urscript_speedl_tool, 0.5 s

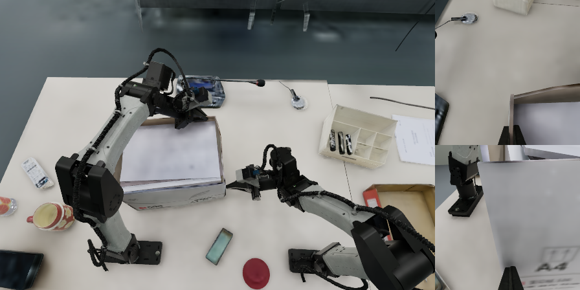R 39 700 148, -96 25 -10, -10 5 99, 0. L -44 625 356, 79 61 4, 7 -2 -100, 4. Camera 835, 0 92 38, 100 0 0

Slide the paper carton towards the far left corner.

speedl(in_tool([0.002, -0.002, 0.008, 0.01, 0.01, 0.01]), a=5) # right
rq_move(255) # right
speedl(in_tool([-0.001, 0.006, 0.003, -0.03, -0.01, 0.01]), a=5) # left
rq_move(255) # left
